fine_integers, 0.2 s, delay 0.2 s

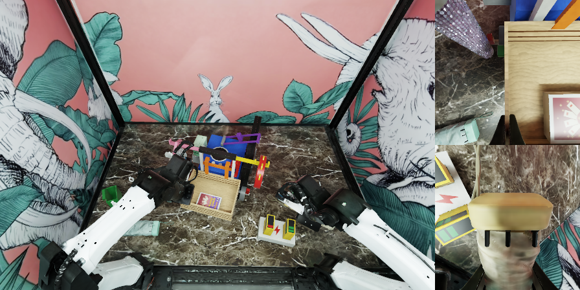R 182 -245 180, 42 -16 -89, 77 -46 45, 41. L 245 171 170, 40 -13 -90, -27 -96 2, 3. Camera -122 55 888, 63 0 -77, 0 -100 1
18196,-24485,18009,23710,13797,4133,4075,24513,17119,16969,29640,-4004,6568,342

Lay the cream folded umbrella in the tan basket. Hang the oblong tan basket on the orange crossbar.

18196,-24485,18009,23695,13789,4131,0,24782,17174,15017,29437,-3974,7540,0
